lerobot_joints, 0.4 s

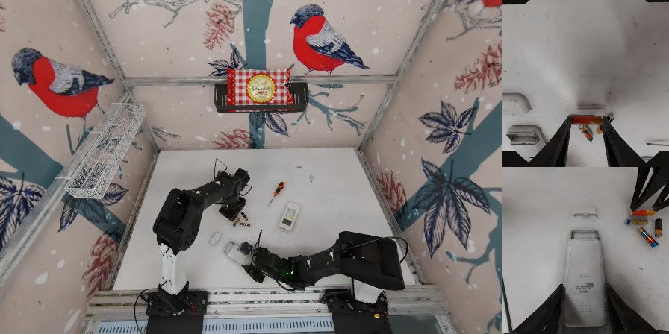R joints 76 102 33 27 15 12, 138 65 14, 42 64 -65, 84 -54 1, 56. L joints -30 114 80 -56 1 -87, 317 125 33, 0 -1 -100, 84 -54 1, 42. Camera -117 55 875, 64 -1 -77, -1 -100 0
{"right_j1.pos": 75.9, "right_j2.pos": 101.7, "right_j3.pos": 32.8, "right_j4.pos": 26.8, "right_j5.pos": 14.5, "right_j6.pos": 11.7, "right_grip.pos": 60, "left_j1.pos": -29.6, "left_j2.pos": 114.0, "left_j3.pos": 80.1, "left_j4.pos": -55.8, "left_j5.pos": 0.8, "left_j6.pos": -86.7, "left_grip.pos": 45}

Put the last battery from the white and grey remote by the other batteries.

{"right_j1.pos": 75.9, "right_j2.pos": 101.7, "right_j3.pos": 32.8, "right_j4.pos": 26.8, "right_j5.pos": 14.5, "right_j6.pos": 11.7, "right_grip.pos": 43, "left_j1.pos": -28.9, "left_j2.pos": 115.4, "left_j3.pos": 80.0, "left_j4.pos": -54.9, "left_j5.pos": 0.8, "left_j6.pos": -85.9, "left_grip.pos": 35}
